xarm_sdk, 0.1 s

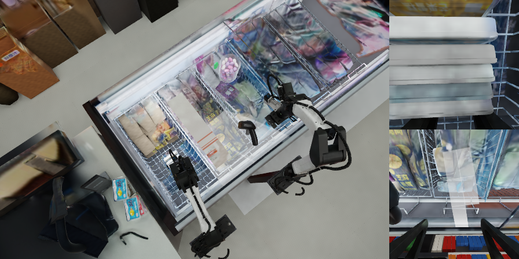R 249 -357 453, 0 -1 -100, 1 -100 1, 93. L 347 158 109, 29 -5 -95, -1 -100 5, 49. Camera 229 166 1620, 18 -14 -97, -60 -80 0
right.set_servo_cartesian([248.9, -356.6, 452.6, 179.3, 0.0, 0.4])
right.set_gripper_position(844)
left.set_servo_cartesian([346.8, 157.9, 109.1, 177.0, -17.1, 0.3])
left.set_gripper_position(445)

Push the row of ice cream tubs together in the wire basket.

right.set_gripper_position(850)
left.set_servo_cartesian([368.9, 170.8, 110.1, 180.1, -19.8, -0.1])
left.set_gripper_position(450)
